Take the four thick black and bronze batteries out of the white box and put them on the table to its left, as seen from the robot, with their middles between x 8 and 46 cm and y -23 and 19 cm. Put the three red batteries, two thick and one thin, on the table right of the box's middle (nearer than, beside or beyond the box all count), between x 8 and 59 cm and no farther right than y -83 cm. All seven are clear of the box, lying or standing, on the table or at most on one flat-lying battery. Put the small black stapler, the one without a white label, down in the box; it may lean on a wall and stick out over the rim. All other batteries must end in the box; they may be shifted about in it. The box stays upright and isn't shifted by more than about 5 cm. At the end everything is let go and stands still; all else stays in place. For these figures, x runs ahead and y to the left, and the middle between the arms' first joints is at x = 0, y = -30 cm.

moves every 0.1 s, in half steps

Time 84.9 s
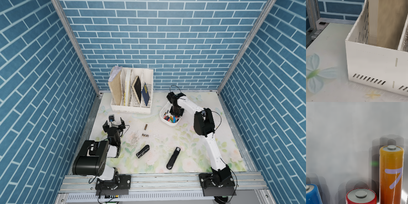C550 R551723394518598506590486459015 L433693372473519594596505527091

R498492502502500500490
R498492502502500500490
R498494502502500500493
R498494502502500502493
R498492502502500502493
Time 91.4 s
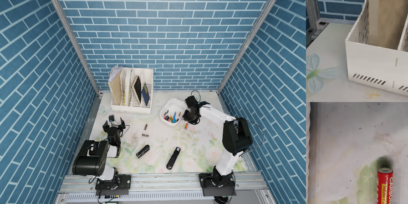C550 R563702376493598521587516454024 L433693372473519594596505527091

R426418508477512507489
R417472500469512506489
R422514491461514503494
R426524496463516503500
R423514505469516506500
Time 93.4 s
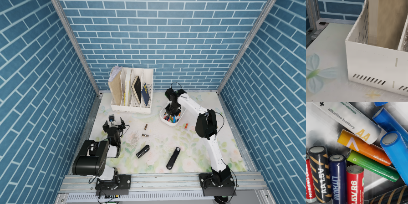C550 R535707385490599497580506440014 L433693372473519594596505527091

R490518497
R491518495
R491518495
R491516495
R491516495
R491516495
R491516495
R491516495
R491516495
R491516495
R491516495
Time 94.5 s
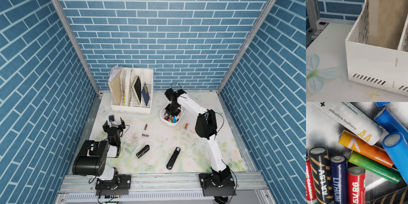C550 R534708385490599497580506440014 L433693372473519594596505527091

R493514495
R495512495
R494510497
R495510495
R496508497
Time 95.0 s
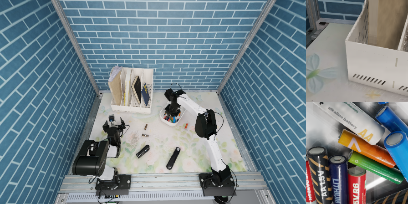C550 R534709385490599496580506440014 L433693372473519594596505527091

R496506497
R496506497
R496506497
R496506497
R496506497
R496506497
R498504498
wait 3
R500506500
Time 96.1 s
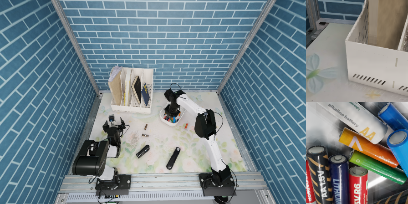C550 R533710384489599496580506440014 L433693372473519594596505527091

R498512500
R496514499
R494518499498502500500
R494518501
R494518501
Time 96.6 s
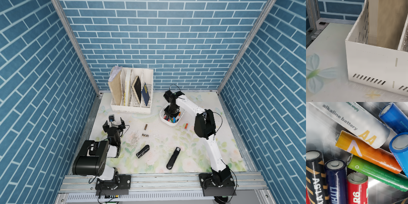C550 R533713384490599495579505439014 L433693372473519594596505527091

R494516503
R494516503
R494516501
R496520499
R498522500498502500500
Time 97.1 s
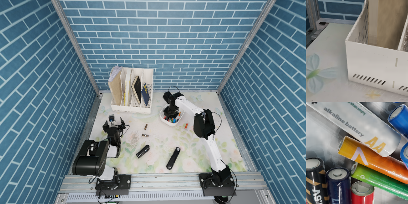C550 R532716384490599495579505439014 L433693372473519594596505527091

R498520502
R498520502
R498518502
R500516500
R500518502
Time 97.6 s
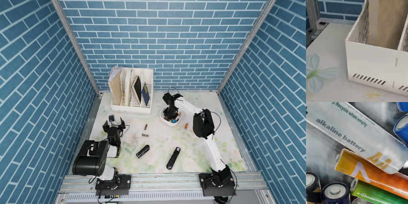C550 R532719384490599494579504439014 L433693372473519594596505527091

R500520500
R500518502
R500520502502500502505
R500526498500500500505
R500524498
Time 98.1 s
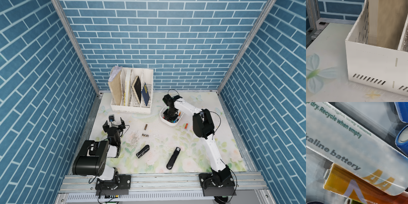C550 R532722384490599494579504439018 L433693372473519594596505527091

R499508504504500503500
R500504502506500503500
R500510500506500503500
R500514500
R502520498
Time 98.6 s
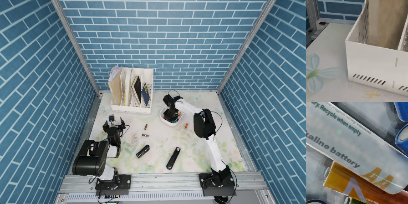C550 R532722384488599496579507439018 L433693372473519594596505527091

R503526496
R500500500
hold
hold
hold
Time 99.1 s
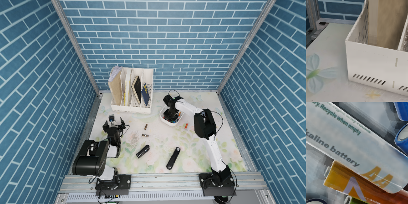C550 R532722384488599497579508439018 L433693372473519594596505527091

R500500502500500500488
R500500502500500500488
R500500502502500500493
R500500502502500500493
R500500502502500500493
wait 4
R507458505
R513416510504500503490
R518368513
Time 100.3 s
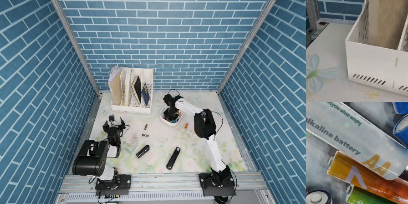C550 R532719384488599497579507439014 L433693372473519594596505527091

R523336511506500503490
R542350486
R563382456498500498490
R580414431491498493490
R558434450495498495490
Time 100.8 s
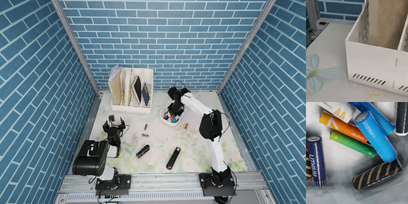C550 R539701380489599496578506438014 L433693372473519594596505527091

R555452455
R556468447502498498490
R565476437
R564470446508498499490
R561468454512498502490
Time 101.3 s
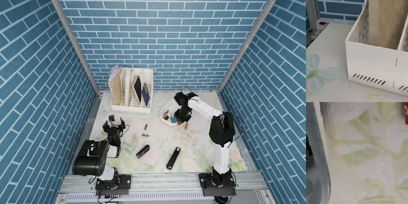C550 R550701366492599489578499437014 L433693372473519594596505527091

R561474456512498502490
R546476472510498501490
R544488474510498499490
R546504474510498499490
R556518457506498497490
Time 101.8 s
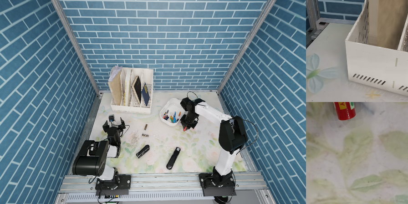C550 R559705355493599487578497437014 L433693372473519594596505527091

R544504476508498497490
R529516498512496500490
R517534508514496502490
R520556505512498500490
R515556510512498500490
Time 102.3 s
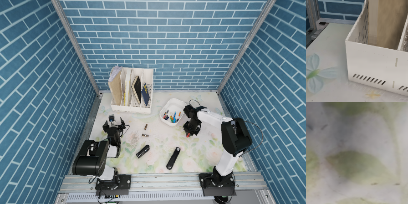C550 R565715349495599485578495437014 L433693372473519594596505527091

R507552521514498502490
R502544527514498502490
R505542523510498499490
R505524521508498499514
R505508519506498499511
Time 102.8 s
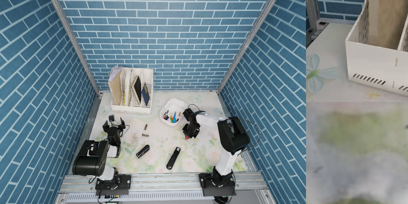C550 R564723350494599489578498437019 L433693372473519594596505527091

R506504515504498499509
R509502511
R509502509
R509502509
R509466509
R509430509
R499384520504498501500
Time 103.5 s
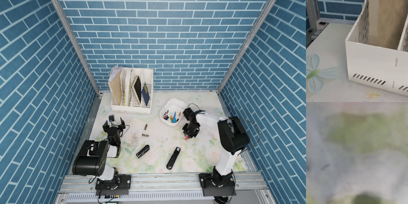C550 R564721351494599488578498438024 L433693372473519594596505527091

R492344527508498501500
R476356539510498503500
R464388537507498505500
R459426535503498505500
R467458518
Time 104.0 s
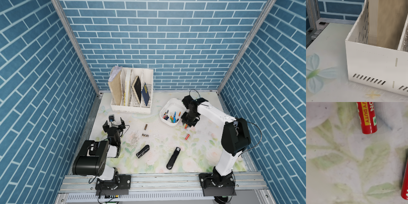C550 R557700362490599498579507439024 L433693372473519594596505527091

R462478527497500504500
R455484536499502504500
R442482556503502506500
R449482547505502507500
R451480548505500507486
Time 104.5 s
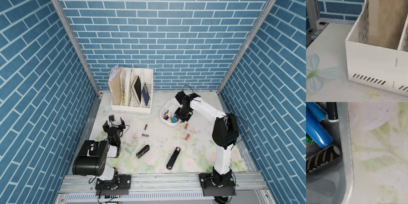C550 R548699370488599499579509440021 L433693372473519594596505527091

R449480547505502507486
R439478562507500509492
R449484547505500509500
R451488544503500506500
R449490543503500506500
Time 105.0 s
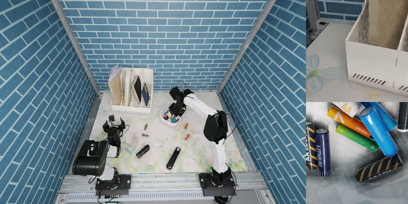C550 R537698381484599503579514440011 L433693372473519594596505527091

R438492556505500509500
R450494541505500507500
R462516525497500504500
R474530511492502499500
R476538513492502499500
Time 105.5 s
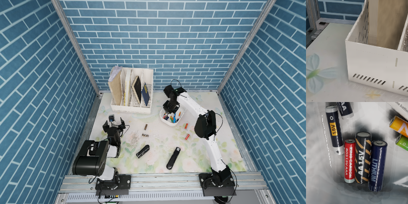C550 R528703389482598504579517441011 L433693372473519594596505527091

R479538509492502499500
R481526505
R487506504
R492500501498500500500
R494500501
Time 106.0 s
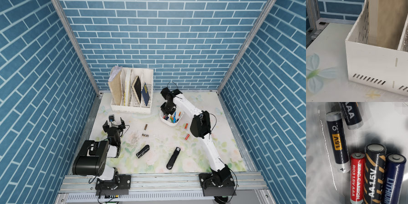C550 R525709390483599501579514440011 L433693372473519594596505527091

R496506501
R498512498
R498512498496500499500
R496514497
R496512499
